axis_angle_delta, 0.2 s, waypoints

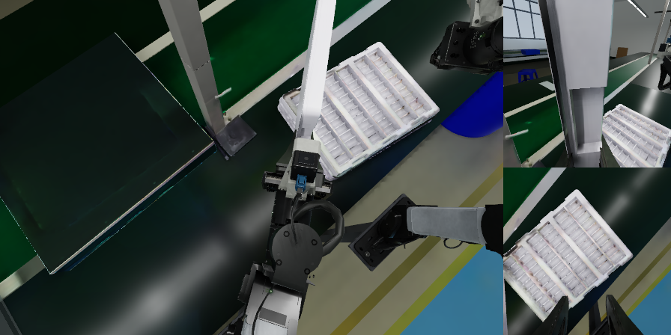R 251 -395 291, 31 -28 -91, -66 -76 0, 38. L 259 -59 326, 73 -69 3, -69 -72 7, 21. Camera 169 97 733, 22 -14 -96, -54 -84 0

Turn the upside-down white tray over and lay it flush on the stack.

right position: 0.0 -0.3 1.1; rotation: -0.60 -0.66 -0.45 2.3; gripper: 3.8
left position: 1.5 -1.3 1.6; rotation: -0.66 0.55 -0.51 15.8; gripper: 0.0
